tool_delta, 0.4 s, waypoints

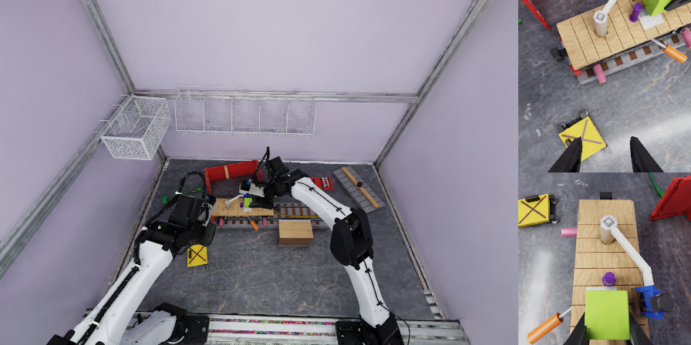R -24 736 460, -69 72 2, 0 -2 100, 29. L -166 688 323, 18 86 47, 93 0 -36, 41. Camera 859, 1 77 64, 100 -1 0

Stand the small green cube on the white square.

R497496507504502501471 L500500500500500500501
